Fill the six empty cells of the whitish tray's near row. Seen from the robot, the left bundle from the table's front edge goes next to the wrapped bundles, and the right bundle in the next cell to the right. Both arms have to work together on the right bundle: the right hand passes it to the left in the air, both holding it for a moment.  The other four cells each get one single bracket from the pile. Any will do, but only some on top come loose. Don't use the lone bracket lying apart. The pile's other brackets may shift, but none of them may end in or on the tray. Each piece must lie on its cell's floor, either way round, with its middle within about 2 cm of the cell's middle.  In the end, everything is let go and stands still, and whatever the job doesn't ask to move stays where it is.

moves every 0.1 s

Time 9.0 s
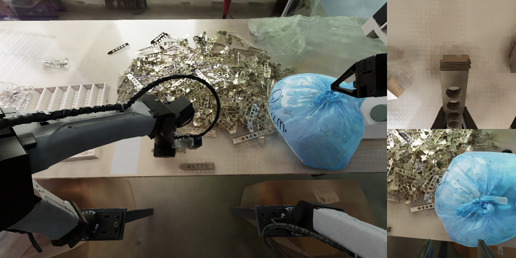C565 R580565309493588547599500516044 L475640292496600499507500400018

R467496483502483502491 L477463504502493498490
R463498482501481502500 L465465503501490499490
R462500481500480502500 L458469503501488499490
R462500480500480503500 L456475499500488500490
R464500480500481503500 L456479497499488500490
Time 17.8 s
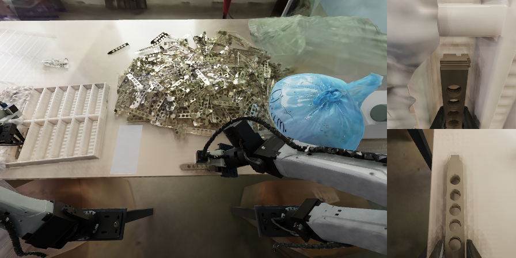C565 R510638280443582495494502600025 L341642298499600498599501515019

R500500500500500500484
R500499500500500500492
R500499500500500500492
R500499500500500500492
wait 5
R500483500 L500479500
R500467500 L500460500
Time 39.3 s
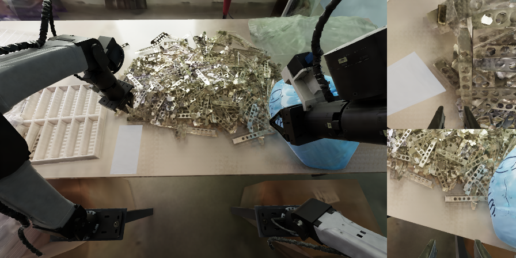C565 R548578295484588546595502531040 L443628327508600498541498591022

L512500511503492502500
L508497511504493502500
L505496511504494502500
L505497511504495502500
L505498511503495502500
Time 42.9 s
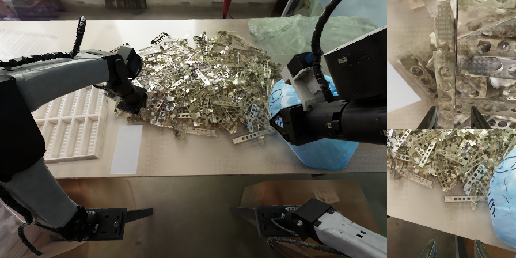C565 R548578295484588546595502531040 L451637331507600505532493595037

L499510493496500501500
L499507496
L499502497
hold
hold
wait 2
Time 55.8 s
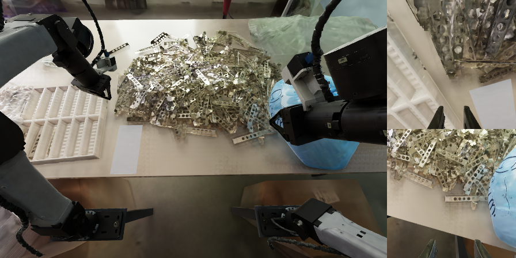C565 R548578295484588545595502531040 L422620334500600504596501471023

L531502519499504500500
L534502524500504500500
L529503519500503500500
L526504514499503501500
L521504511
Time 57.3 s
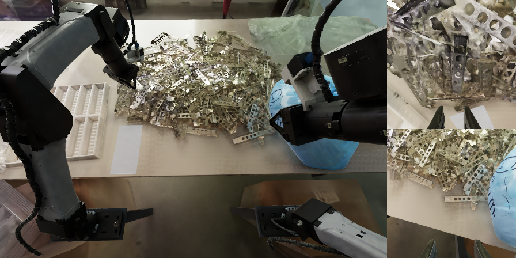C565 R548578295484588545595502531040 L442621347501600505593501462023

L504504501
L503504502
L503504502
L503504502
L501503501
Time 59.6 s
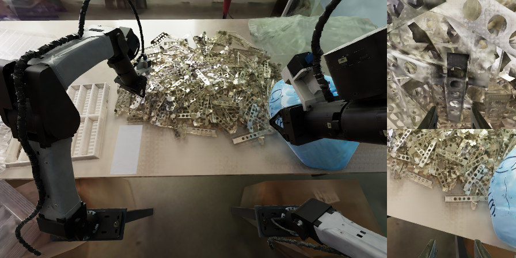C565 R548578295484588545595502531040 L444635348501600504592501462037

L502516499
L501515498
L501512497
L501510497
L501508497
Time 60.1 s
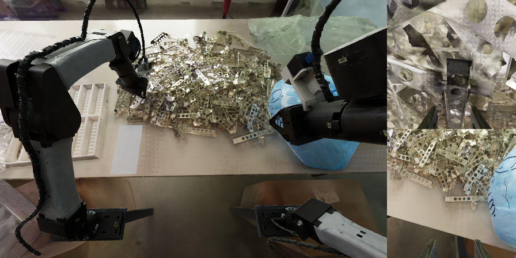C565 R548578295484588545595502531040 L444637349501600505592501462037

L501507497
L501508496
L501508496
L501506497
L501503499
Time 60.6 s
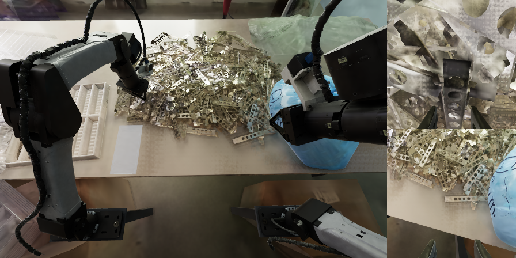C565 R548578295484588545595502531040 L444639348500600503592501461037

hold
hold
hold
hold
L500500499500500500471
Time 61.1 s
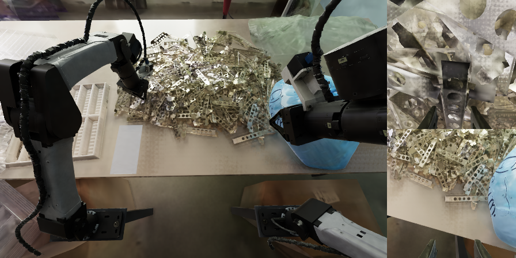C565 R548578295484588545595502531040 L444639348500600504592501460030

L500500499500500500471
L500500499500500500484
L500500500500500500492
L500500500500500500492
L500500500500500500492
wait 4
L500483498
L499466497
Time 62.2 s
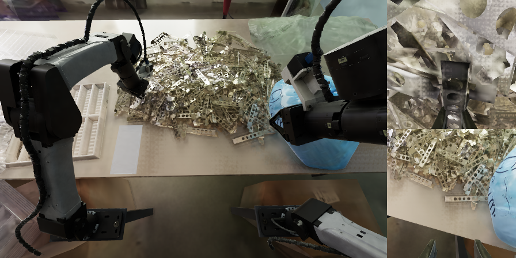C565 R548578295484588545595502531040 L444639347500600503592501460017

L488460491501498499490
L477459486501497499490
L468461479501496500490
L470466483502496500490
L469470483502494500490
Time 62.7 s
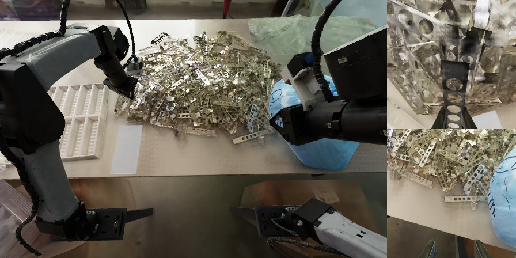C565 R548578295484588545595502531040 L436631342499600501593501463017

L469475481502493500490
L464477476501492500490
L471477484502493500490
L470479486503492500490
L470482484502490500490
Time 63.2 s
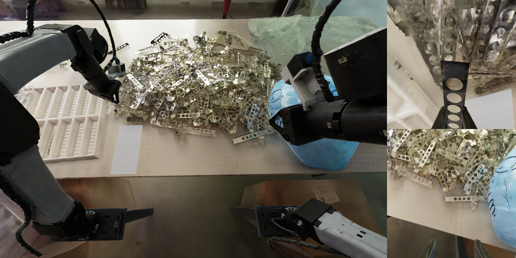C565 R548578295484588545595502531040 L425628333499600497596500472017

L465486476500488500490
L471485484502490500490
L470485484502489501490
L469487483502488501490
L465489478501486501490
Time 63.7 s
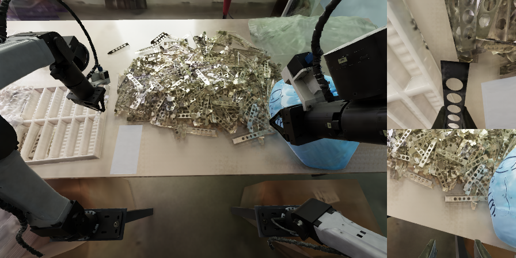C565 R548578295484588545595502531040 L413628324499600492599499485017

L471488484502488501490
L470488484503488501490
L469490483503488502490
L465492478502488502490
L471491485502490502490
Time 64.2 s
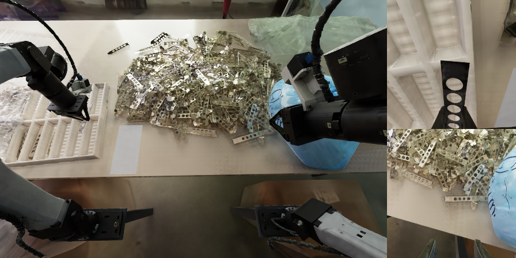C565 R548578295484588545595502531040 L401629315500599489600500500017

L471492485502491502490
L470494484503492502490
L467496479502493501490
L471494484503494501490
L475494488503496502490
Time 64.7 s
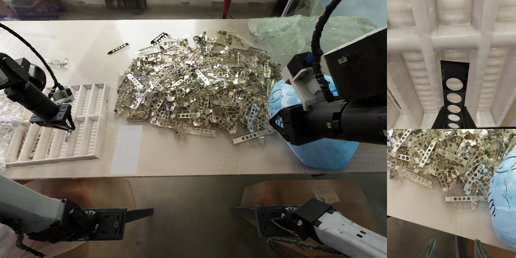C565 R548578295484588545595502531040 L389632307501599487599500511017

L480494491504498502490
L481494491503498502490
L482492492504498502490
L483491494504498502490
L487491495503499502490
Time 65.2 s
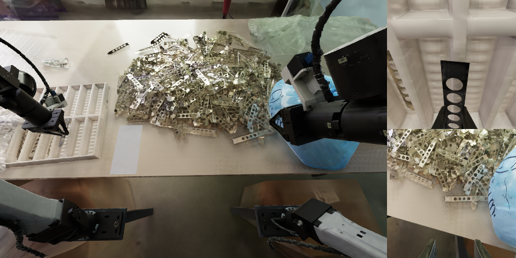C565 R548578295484588545595502531040 L384634303502599487599500514017

L489491496503499502490
L489491496503499502490
L489492495503499502490
L489492496503498502490
L491491497503499502490
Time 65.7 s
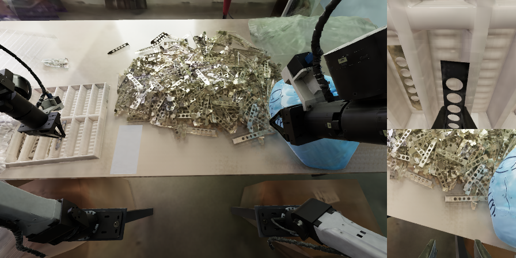C565 R548578295484588545595502531040 L381635302502599486599500515017

L494489499503499502490
L495489500503499502490
L496489500503499501490
L496489500503499501490
L496489500503499502490
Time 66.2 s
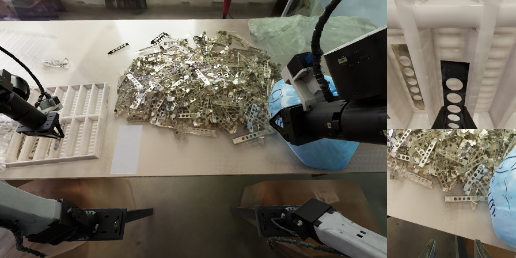C565 R548578295484588545595502531040 L380635301501599487599501515017

L497490501503499502490
L498492501
L500497500
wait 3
L500506497497500499490
L500511496496500499490
L500516496496500499490
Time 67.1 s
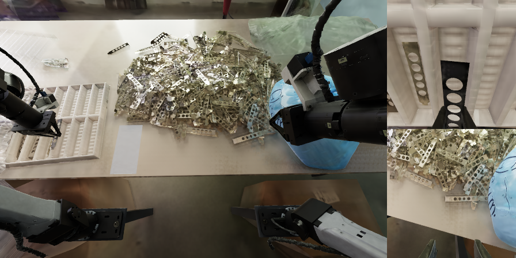C565 R548578295484588545595502531040 L379632302499599490599502515017

L500521496496500499490
L501524497496500499490
L500523499497500499490
L499520501
L499519501
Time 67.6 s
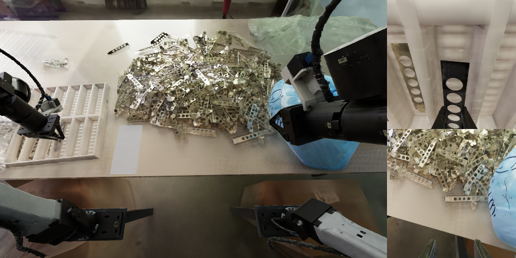C565 R548578295484588545595502531040 L379637301500599487599502515017

L500519500
L501519500
L500516500
L500513500
L500511500
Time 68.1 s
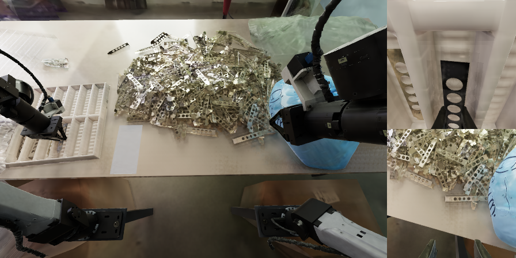C565 R548578295484588545595502531040 L379639301500599488599502515017

L501511499
L501511499
L501511499
L501509498
L501505499
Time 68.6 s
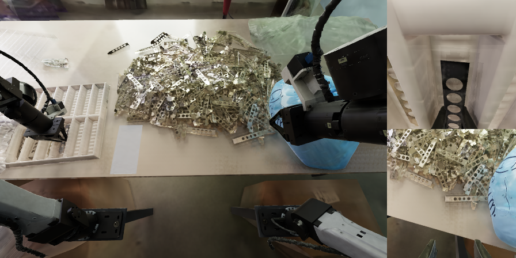C565 R548578295484588545595502531040 L379642300500599486599502515017

hold
hold
hold
hold
L500500500500500500514
L500500500500500500506
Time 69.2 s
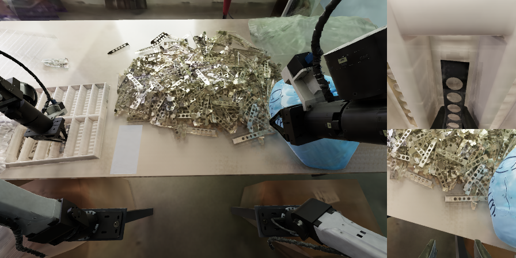C565 R548578295484588545595502531040 L379642300500599486599502515022

hold
hold
hold
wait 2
L500480500
L500460500
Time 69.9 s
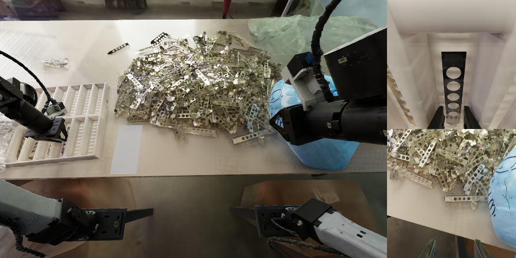C565 R548578295484588545595502531040 L380641300501599485599501515023

L510445512501498500500
L520436525504497501500
L530448530505493501500
L538464529505490500500
L538477526505486499500
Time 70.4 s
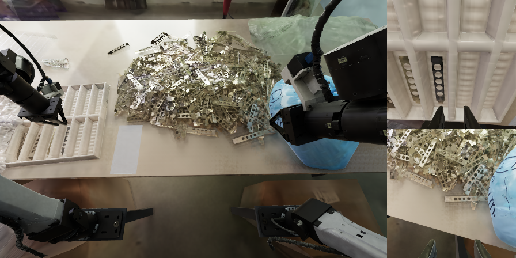C565 R548578295484588545595502531040 L387626311498599489598504518023

L535484528506484499500
L533487534508483500500
L533491537508483500500
L523495527506486499500
L522497529507486499500
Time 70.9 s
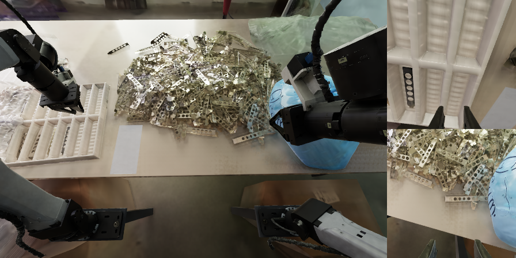C565 R548578295484588545595502531040 L399624321498600494595504531023

L523496532508485500500
L528494540509484501500
L523494532508488500500
L523494532508488500500
L523495532508486500500
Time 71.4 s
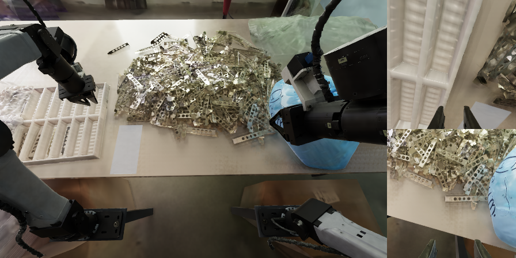C565 R548578295484588545595502531040 L409624332497600500590503543023

L526494539509485501500
L521495530508488501500
L523495530508488501500
L521494532508487501500
L524494539508486502500
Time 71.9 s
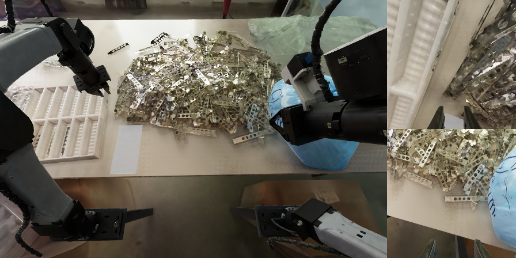C565 R548578295484588545595502531040 L419624344496600507584499555023

L518495528506489502500
L521497526505490502500
L521497527505489502500
L522496534506489502500
L517497526505491502500
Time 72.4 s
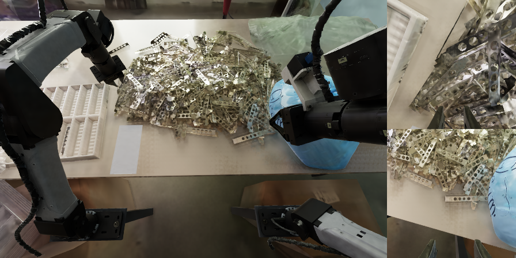C565 R548578295484588545595502531040 L428625355494599513578497562023

L516498519503492501500
L512497515502493501500
L511497516502494501500
L510498514502495502500
L510498510501496502500
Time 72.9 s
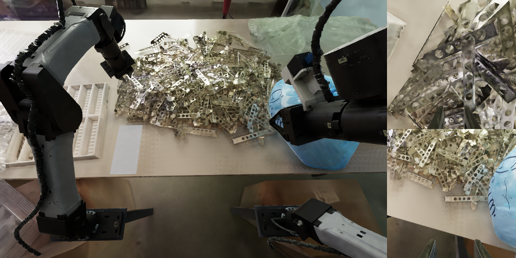C565 R548578295484588545595502531040 L434626363493598516574495567023

L508498507501496502500
L506497507501496502500
L504497506501497501500
L504497508501497501500
L505498506501497501500
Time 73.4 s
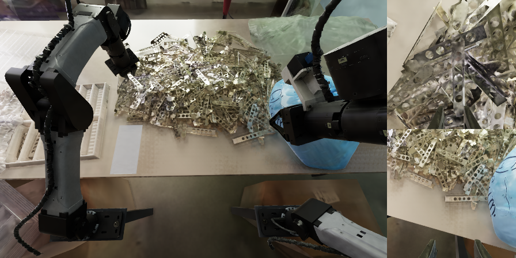C565 R548578295484588545595502531040 L437626366492598516573494568023

L504498504
L503499500
L501497501
L500497502
L500497502
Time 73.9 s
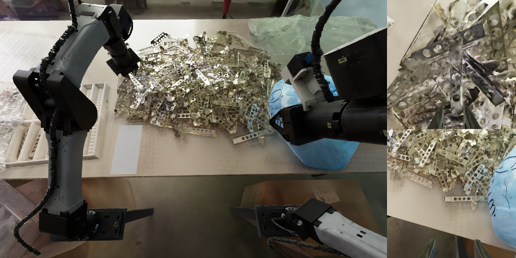C565 R548578295484588545595502531040 L438627366492599515572495569023

L500497502
L500497502
L501498502
hold
hold
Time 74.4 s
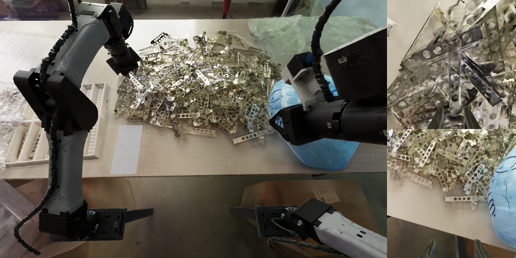C565 R548578295484588545595502531040 L438626366491598516571495570023

hold
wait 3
L500509503500500500515
L500517505500499500515
L500523506500499500509
L500521504
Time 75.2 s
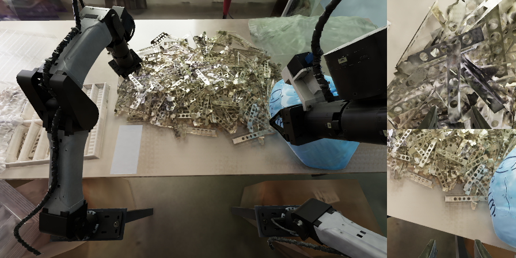C565 R548578295484588545595502531040 L438629367491598516571495570037

L499519504
L499515505
L498514505
L498514504
L498515503
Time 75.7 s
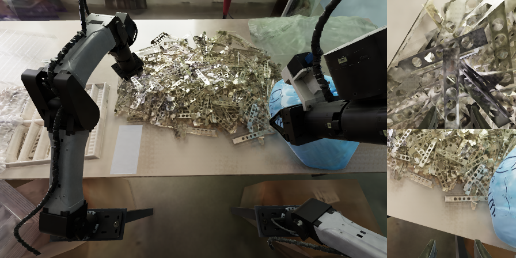C565 R548578295484588545595502531040 L438633369491598517571495570037

L498516502
L497516502
L497513501
L498510501
L498507500
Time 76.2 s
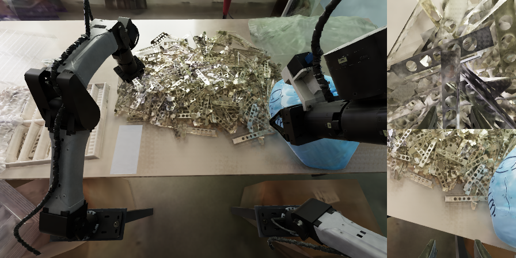C565 R548578295484588545595502531040 L438637369491598516571495570037

L498505500
L498505500
L498504499
L499503500
hold
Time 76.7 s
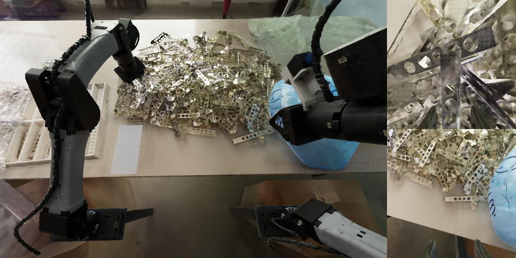C565 R548578295484588545595502531040 L438638369491598516571495570037

hold
hold
hold
hold
L499500499500500500471
L499500499500500500471
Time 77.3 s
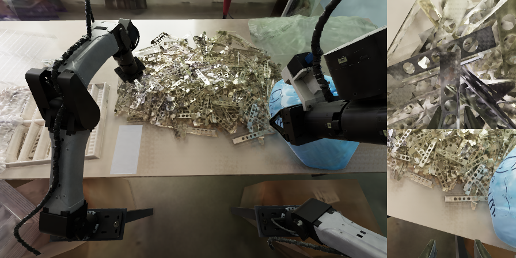C565 R548578295484588545595502531040 L438638369491598516571495570020

L499500500500500500484
L499498500500500500492
L499498500500500500492
L500498500500500500492
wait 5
L500498501
L500498502
L500498502
hold
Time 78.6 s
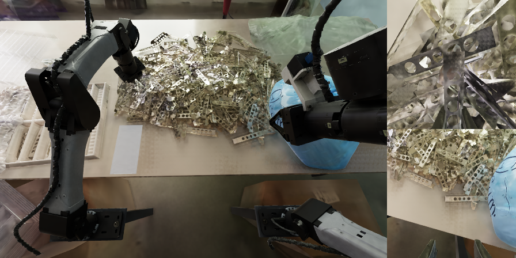C565 R548578295484588545595502531040 L438638369491598516571495570017

hold
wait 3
L502485496
L503468493
L494464483500502500490
L485468473500504500490
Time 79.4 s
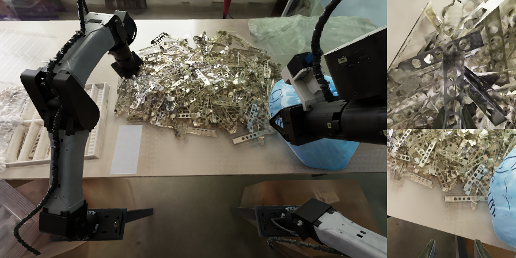C565 R548578295484588545595502531040 L437633367490598516571496570017

L477475463499505501490
L481470479504504500490
L483467487509506499490
L484472484509510499490
L481478472506512500490
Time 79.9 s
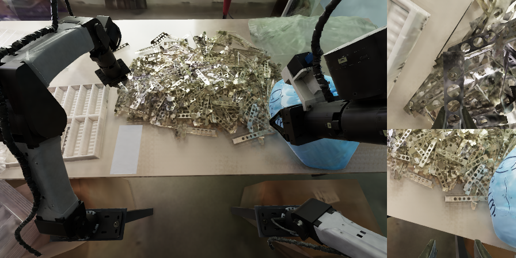C565 R548578295484588545595502531040 L427629353489599511575501566017

L485478482506510499490
L485480484508512499490
L485485481508514499490
L482490469506517499490
L488487480506514499490
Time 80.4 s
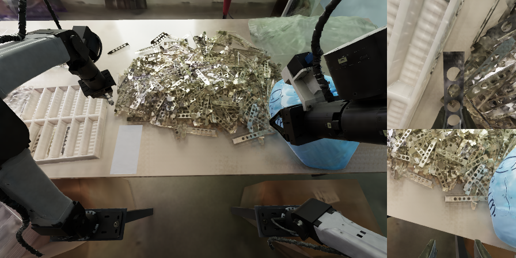C565 R548578295484588545595502531040 L418628340490599512583502556017

L488486484508515499490
L487489482508516500490
L483494470506518500490
L487491479506514500490
L487491482507514500490
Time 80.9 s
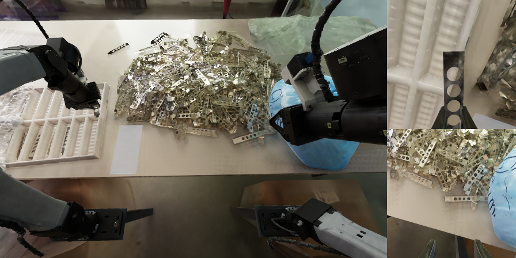C565 R548578295484588545595502531040 L409628330491598515590502543017

L487494480507515500490
L484498470506517500490
L488495479506513499490
L488495482507513499490
L488498481507513499490
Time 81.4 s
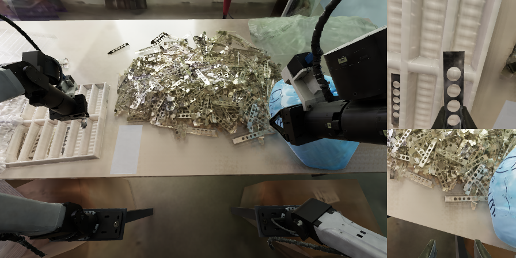C565 R548578295484588545595502531040 L401630319492598517595502531017

L487502474506513499490
L489499479506510500490
L492497486507510500490
L495497490507509500490
L496498489506508499490
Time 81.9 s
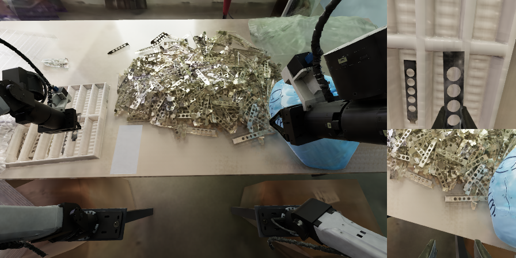C565 R548578295484588545595502531040 L395632309494598517597502523017

L496498490506506499490
L498497493506506499490
L500497495506505499490
L501497497506505499490
L501497497506504499490
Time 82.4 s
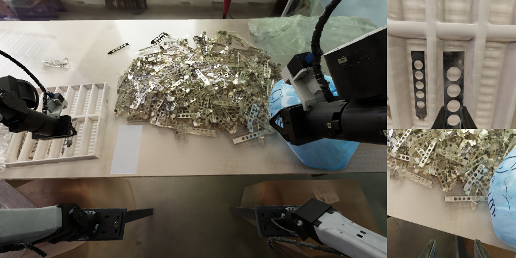C565 R548578295484588545595502531040 L391634305494598518598502519017

L501496497506504499490
L501496496506504499490
L502495499506503498490
L504495501505503498490
L506494503505503498490
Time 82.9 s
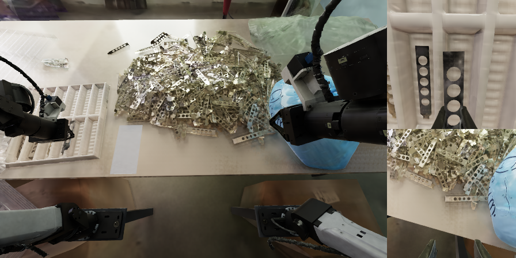C565 R548578295484588545595502531040 L390634303494598519598502518017

L507494503505502499490
L506494503505502499490
L506494503505502498490
L505495503505501499490
L504498502503501499490
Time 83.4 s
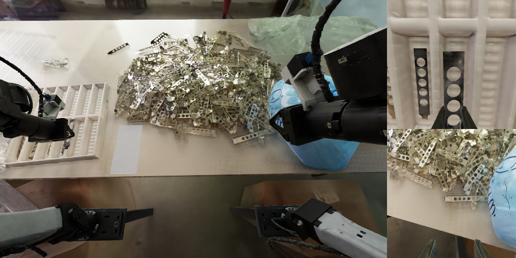C565 R548578295484588545595502531040 L391633303495597522599501516017

L503500501
hold
hold
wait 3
L501506500
L502512501498501500490
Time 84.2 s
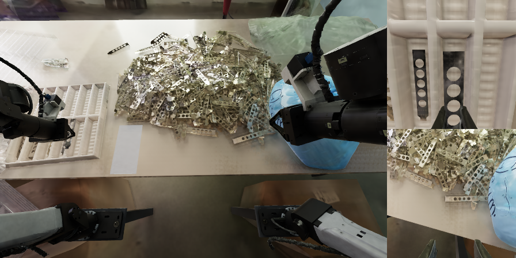C565 R548578295484588545595502531040 L391633304496597523599500516017

L501517501
L501519502
L500519500
L500516501
L499513502
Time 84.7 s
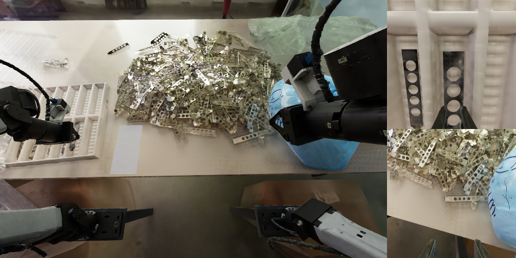C565 R548578295484588545595502531040 L392638304497597522599500516017

L499513502
L499514501
L500514500
L500511500
L500507500
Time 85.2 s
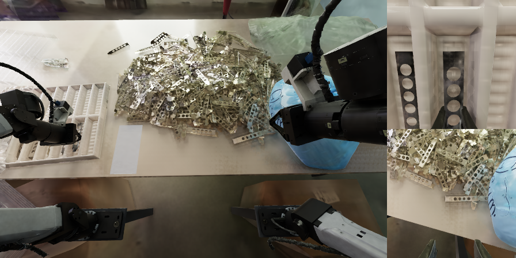C565 R548578295484588545595502531040 L392641304496597523599500516017

L500505501
L500505500
L500505499
L500505499
L500505499
